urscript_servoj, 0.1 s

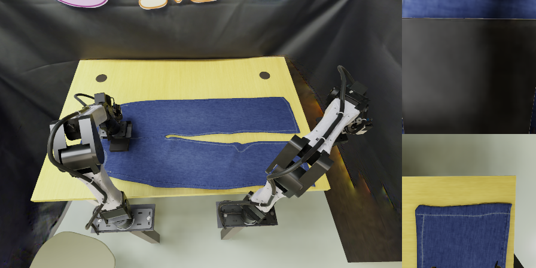R joints -47 92 90 -74 14 42, 201 -498 212, -1 -33 -94, -100 -1 1, 39. L joints 12 105 64 -39 3 11, 351 296 32, 19 -1 -98, 2 -100 1, 91. Camera -156 -31 877, 51 -3 -86, -4 -100 2
servoj([-0.8174, 1.6101, 1.5724, -1.2980, 0.2435, 0.7262]) # right
rq_move(146) # right
servoj([0.2026, 1.8266, 1.1170, -0.6762, 0.0535, 0.1862]) # left
rq_move(2) # left

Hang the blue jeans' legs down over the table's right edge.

rq_move(144) # right
servoj([0.2000, 1.8235, 1.1307, -0.7038, 0.0469, 0.1849]) # left
rq_move(1) # left
